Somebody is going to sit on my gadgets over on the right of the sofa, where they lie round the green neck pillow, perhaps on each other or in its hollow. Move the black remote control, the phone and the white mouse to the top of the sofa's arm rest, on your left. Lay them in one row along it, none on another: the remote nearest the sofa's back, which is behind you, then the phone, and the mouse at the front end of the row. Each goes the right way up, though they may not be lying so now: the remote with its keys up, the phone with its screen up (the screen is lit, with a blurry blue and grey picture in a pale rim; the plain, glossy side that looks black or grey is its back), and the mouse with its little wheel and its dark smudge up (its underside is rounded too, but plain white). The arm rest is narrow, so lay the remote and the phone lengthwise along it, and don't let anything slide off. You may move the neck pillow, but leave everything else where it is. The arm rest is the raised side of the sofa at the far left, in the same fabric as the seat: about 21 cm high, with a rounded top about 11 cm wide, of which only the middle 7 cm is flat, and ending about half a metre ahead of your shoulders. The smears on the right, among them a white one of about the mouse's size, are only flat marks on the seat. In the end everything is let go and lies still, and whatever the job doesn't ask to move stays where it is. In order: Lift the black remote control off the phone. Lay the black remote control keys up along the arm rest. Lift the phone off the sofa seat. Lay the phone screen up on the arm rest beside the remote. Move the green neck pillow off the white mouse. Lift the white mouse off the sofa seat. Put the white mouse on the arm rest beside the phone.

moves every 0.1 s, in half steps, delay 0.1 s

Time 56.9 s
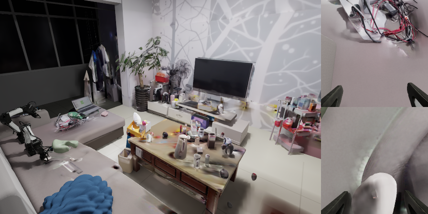C523 R166837658534593516547498412082 L043783832543575551577500436093

R500498500500500500460
R500498500500500500460
R502498499500500500460
R502498499498500501460
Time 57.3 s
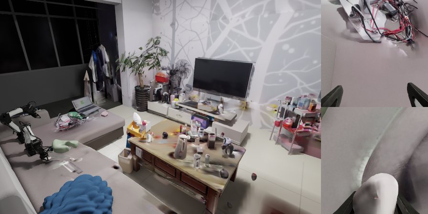C523 R166837658534593516547498412053 L043783832543575551577500436093

R502498499498500501460
R503496497497500500460
R503490497
R503484495496500495490
R506470492494500492490
R509454492490500488490
R513428491484500482490
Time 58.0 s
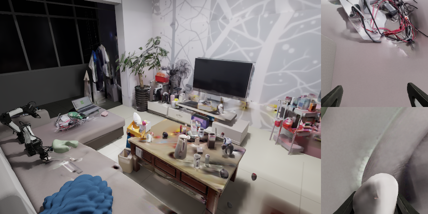C523 R166837658534593516547498412053 L043783832543575551577500436093

R515404490479500473490
R513380491474500467490
R510370497473500465490
R502360506472500464490
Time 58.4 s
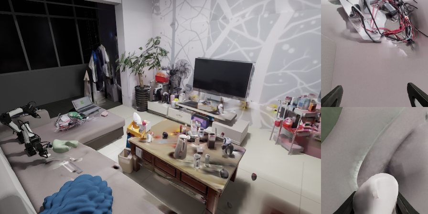C523 R169821656548587506545481413053 L043783832543575551577500436093

R496354511472500461490
R496360529475498461490
R500368543479496463490
R503390566488492468490
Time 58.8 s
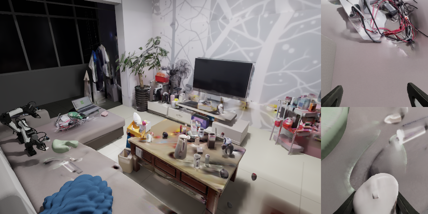C523 R170798659566575495539460417053 L043783832543575551577500436094

R505406577496492474490
R507428597504490480490
R509440608510490484490
R509460624516490491490
